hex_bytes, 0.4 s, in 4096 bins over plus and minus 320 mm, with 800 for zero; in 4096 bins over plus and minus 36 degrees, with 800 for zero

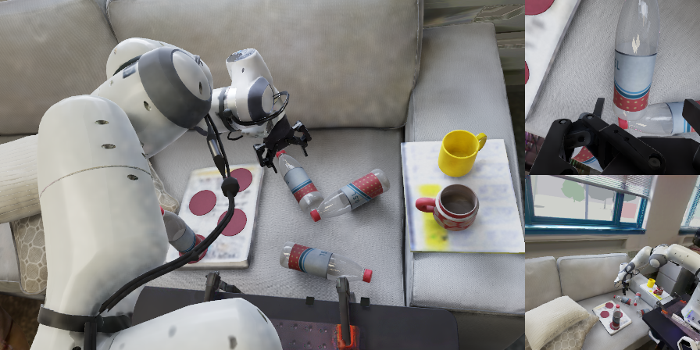R -176 946 630, 10 97 -23, 90 0 43, 84. Camera 1069, -22 82 53, 97 26 0

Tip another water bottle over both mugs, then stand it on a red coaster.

8358079467F77DF7F5000
